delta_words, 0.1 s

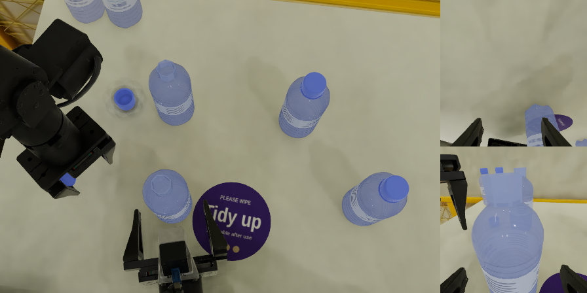R -67 629 93, -15 7 99, 99 5 15, 92. L -183 619 148, 15 97 -17, 70 2 72, 60. Camera 701, 0 96 29, 100 0 0

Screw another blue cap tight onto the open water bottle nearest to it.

R right 1 down 2 near 37 tipnear 5 ccw 5 tipleft 1 close 22 L right 33 up 37 away 7 tipaway 19 cw 16 tipright 18 open 34
